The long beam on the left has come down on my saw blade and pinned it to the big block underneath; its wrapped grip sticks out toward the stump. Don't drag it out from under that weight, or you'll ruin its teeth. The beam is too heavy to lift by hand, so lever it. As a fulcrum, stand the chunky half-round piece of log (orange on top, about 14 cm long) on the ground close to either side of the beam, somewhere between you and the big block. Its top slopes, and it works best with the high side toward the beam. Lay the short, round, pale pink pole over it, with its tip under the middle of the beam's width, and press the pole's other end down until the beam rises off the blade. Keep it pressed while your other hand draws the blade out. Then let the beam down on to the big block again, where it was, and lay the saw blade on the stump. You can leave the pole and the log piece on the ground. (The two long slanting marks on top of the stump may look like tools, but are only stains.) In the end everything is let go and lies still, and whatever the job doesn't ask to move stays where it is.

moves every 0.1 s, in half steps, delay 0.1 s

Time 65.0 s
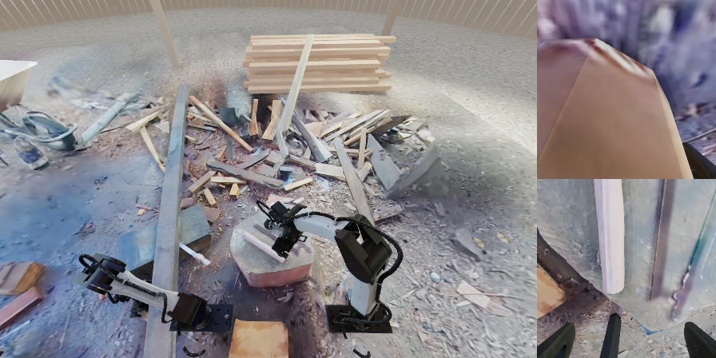C549 R517715336490599502557504582093 L362786287508597475597499526093

R559486501522486526500 L481480494535502510500
R559486499522486524500 L480480496536502513500
R561486499522486524500 L478480498538504515500
R562486497520484524500 L480478498538504515500
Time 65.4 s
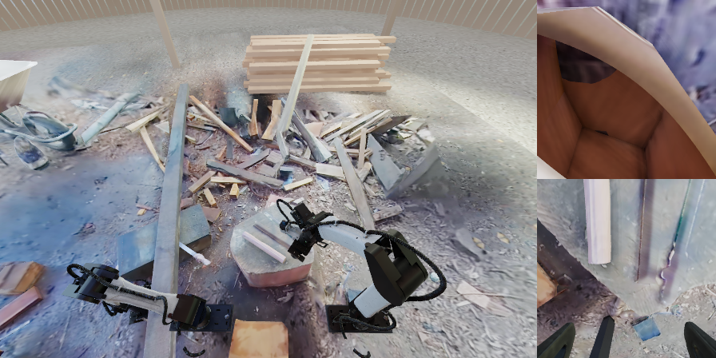C549 R532711334479597510556503583093 L364785283505599490596498527093

R562486495520484524500 L476478496534504514500
R562486493520482524500 L477476492530504514500
R561488489520482522500 L480474488528506513500
R534492494517482517500 L485472473523504508500
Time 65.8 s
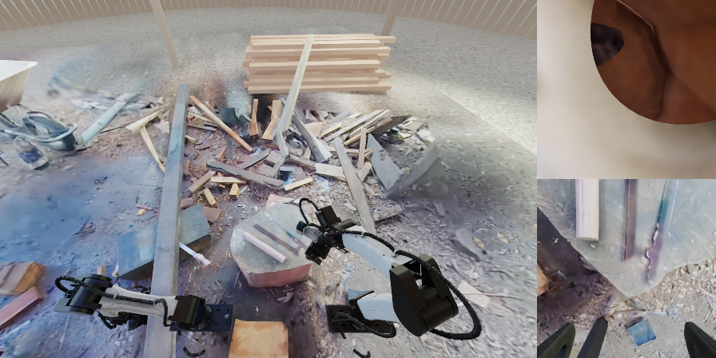C549 R544709332471594517556503583093 L364785280503600500596497528093

R507498497512482512500 L488470457519504506500
R488506498507482507500 L482462446516504499500
R488508498503486507500 L484456444516506493500
R490510498503490505500 L479434460514506490500
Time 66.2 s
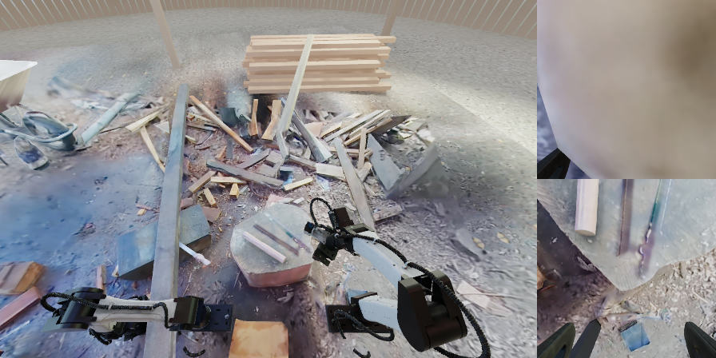C549 R547707332466592520552501585093 L363783271502600506596496529093

R492510499501492504500 L476412477512508492500
R492510499501494504500 L480396500510506492500
R492510499501494504500 L477388512509504496500
R492510499501494504500 L483402515509502496500
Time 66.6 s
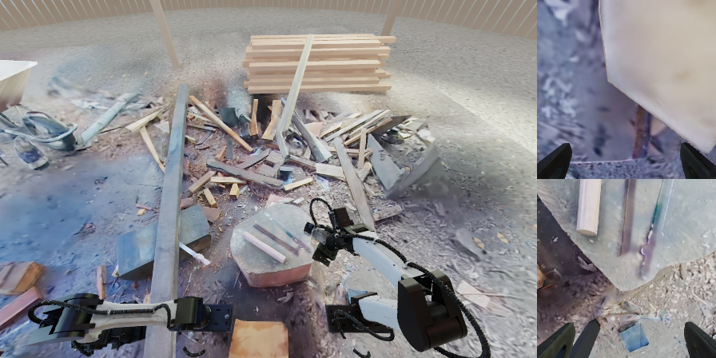C549 R547707332465592520551501586093 L357771266503600508596495527093

R492510499501494504500 L493406525509502494500
R492510499501494504500 L497408536510502492500
R492510499501494504500 L494402546510500492500
R494508501503496505500 L493420537509498494500
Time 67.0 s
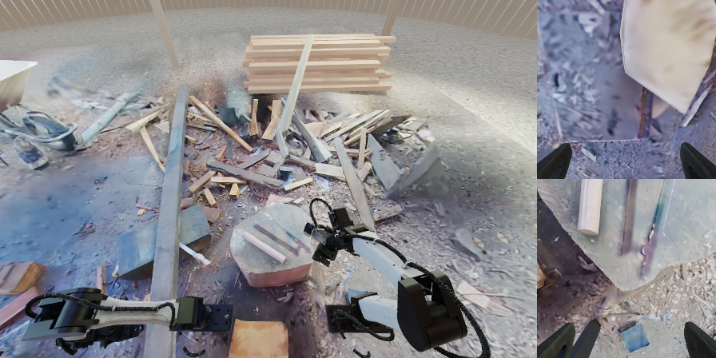C549 R547708331465592519550501586093 L355760269504600508597494524093

R495504505 L493418537509496496500
R497502508 L497414536509496494500
R497500508 L496402544507496493500
R499500506 L491414539509496496500
